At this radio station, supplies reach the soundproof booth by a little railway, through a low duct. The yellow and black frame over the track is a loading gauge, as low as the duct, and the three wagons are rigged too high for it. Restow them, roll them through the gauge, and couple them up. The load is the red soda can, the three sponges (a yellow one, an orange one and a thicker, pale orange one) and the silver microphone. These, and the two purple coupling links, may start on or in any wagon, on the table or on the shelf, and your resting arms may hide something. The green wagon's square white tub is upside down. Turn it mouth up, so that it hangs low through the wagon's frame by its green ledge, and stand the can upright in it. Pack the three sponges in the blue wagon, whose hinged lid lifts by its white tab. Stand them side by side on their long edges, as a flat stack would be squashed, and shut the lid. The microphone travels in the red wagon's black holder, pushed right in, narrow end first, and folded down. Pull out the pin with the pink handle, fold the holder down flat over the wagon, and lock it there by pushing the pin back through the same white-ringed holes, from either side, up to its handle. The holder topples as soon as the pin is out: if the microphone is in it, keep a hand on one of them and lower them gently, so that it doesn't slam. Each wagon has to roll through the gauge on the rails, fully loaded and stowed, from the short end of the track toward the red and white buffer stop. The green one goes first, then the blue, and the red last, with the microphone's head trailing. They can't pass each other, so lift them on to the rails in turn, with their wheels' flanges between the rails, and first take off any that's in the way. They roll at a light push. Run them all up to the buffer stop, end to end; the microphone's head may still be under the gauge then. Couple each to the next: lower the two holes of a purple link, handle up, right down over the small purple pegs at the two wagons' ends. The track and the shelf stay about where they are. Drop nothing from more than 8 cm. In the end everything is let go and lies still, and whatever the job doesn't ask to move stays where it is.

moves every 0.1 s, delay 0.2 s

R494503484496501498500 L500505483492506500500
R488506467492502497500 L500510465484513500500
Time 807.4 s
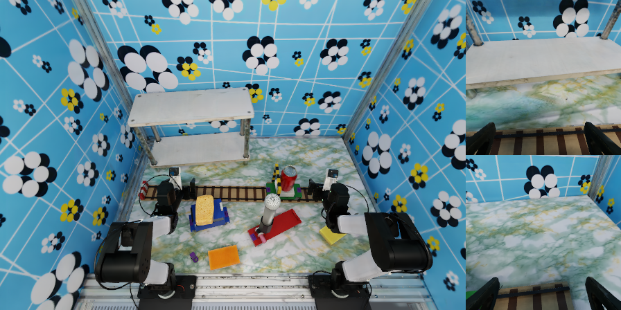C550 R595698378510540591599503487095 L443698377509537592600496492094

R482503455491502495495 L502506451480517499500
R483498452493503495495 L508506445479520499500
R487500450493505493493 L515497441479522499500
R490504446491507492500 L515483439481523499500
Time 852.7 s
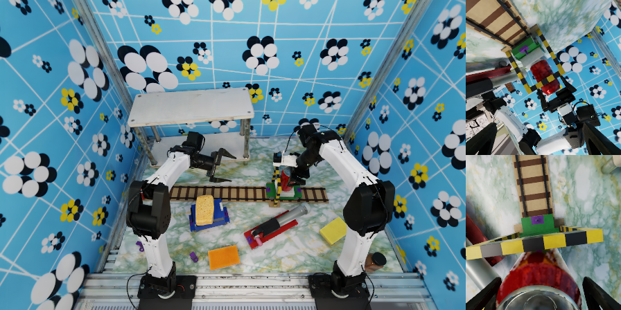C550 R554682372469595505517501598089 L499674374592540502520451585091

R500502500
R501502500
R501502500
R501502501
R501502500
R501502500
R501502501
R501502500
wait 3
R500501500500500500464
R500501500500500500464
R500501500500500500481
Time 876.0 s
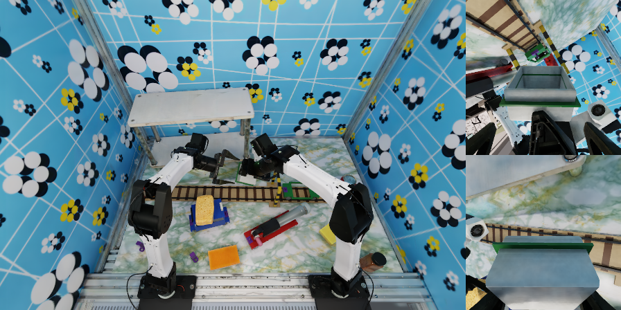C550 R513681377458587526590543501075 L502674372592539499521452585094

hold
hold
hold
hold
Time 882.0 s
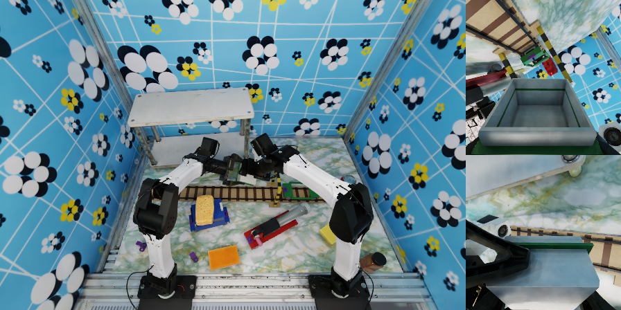C550 R513681378458587526590543501075 L512679373593538500520452586093

L476494497500500503500
L471490500501499503500
L472488504502498503500
L476488506503498503500
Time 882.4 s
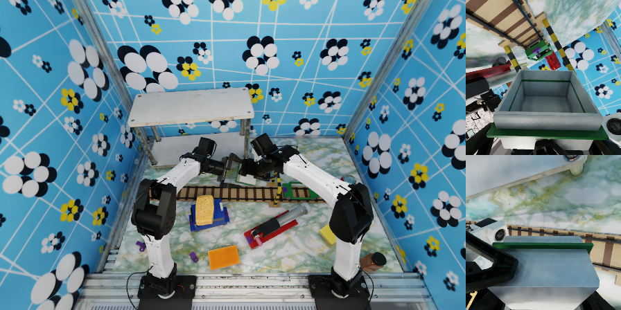C550 R513681377457587526590544501075 L507678371593536498520454586094

L484492504502499504500
L490497502501499504500
L495501500501500504500
L496502500500500504500
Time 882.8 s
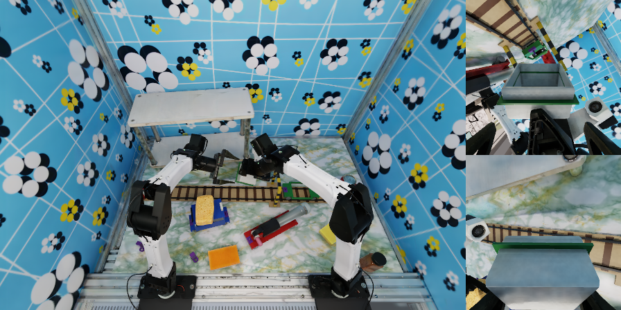C550 R513681377458587526590544501075 L502674373593536500519452586094

L496502500500499504500
L496502501500499504500
L496503502501499504500
L497503502501499504500
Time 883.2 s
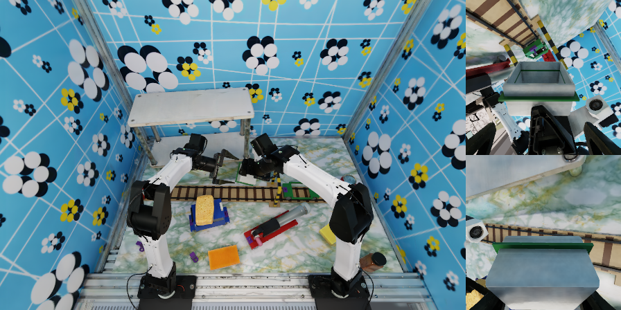C550 R513681377458587526590544501075 L502674372593536499519452586094

L497504503501499503500
L497504502500498503500
L498504502
L499503501
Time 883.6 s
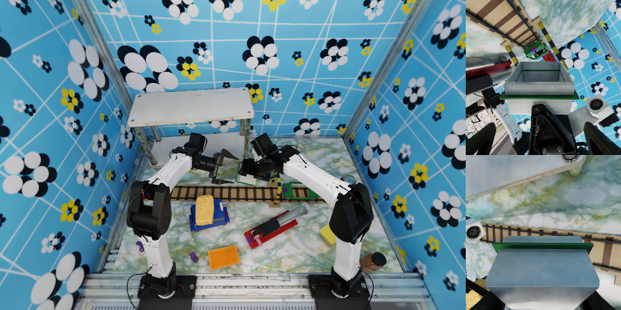C550 R513681377458587526590544501075 L501674372592538500520452585094

hold
hold
hold
hold
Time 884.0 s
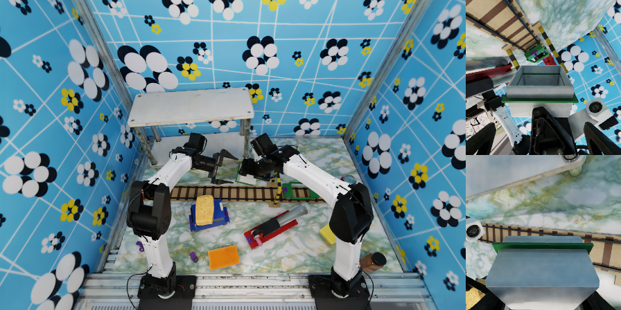C550 R513681377458587526590544501075 L501674373592540500520452585094

L510502504501499499500
L520505507502498499500
L527511504
L532515499499500500500
L527515496
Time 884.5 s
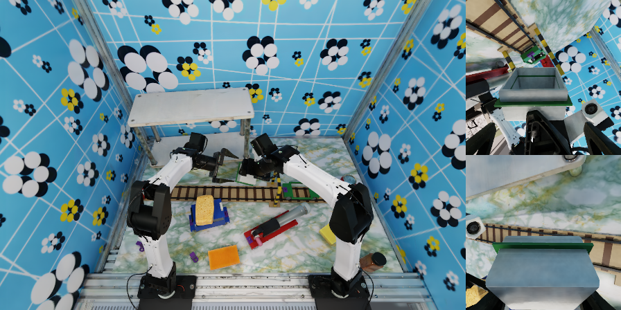C550 R513681377458587526590544501075 L504675374592539503518450585094

L521514498498501500500
L512514500
L507512501
L504513501
